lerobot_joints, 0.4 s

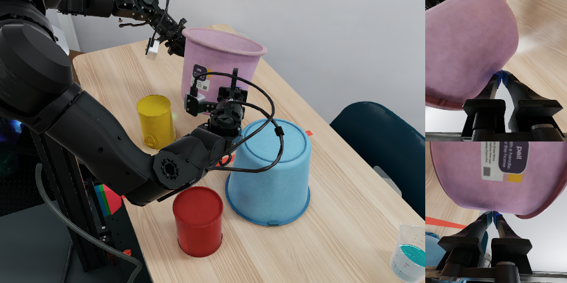R joints 40 26 -63 65 -43 -7 22, 394 30 194, 53 82 -21, 16 14 98, 0. L joints -46 -48 54 36 53 23 -65, 379 226 163, 43 -74 -52, -10 53 -84, 0. Camera 54 -620 746, 29 65 -70, 92 -40 0
{"right_j1.pos": 39.8, "right_j2.pos": 26.1, "right_j3.pos": -63.2, "right_j4.pos": 64.5, "right_j5.pos": -42.5, "right_j6.pos": -7.2, "right_j7.pos": 22.1, "right_grip.pos": 0, "left_j1.pos": -46.4, "left_j2.pos": -48.3, "left_j3.pos": 54.3, "left_j4.pos": 36.5, "left_j5.pos": 53.1, "left_j6.pos": 23.2, "left_j7.pos": -64.8, "left_grip.pos": 0}

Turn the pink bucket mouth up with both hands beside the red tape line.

{"right_j1.pos": 34.8, "right_j2.pos": 11.5, "right_j3.pos": -70.0, "right_j4.pos": 47.2, "right_j5.pos": -59.7, "right_j6.pos": -23.7, "right_j7.pos": 4.4, "right_grip.pos": 0, "left_j1.pos": -38.3, "left_j2.pos": -41.1, "left_j3.pos": 57.5, "left_j4.pos": 35.7, "left_j5.pos": 67.9, "left_j6.pos": 37.1, "left_j7.pos": -34.9, "left_grip.pos": 0}
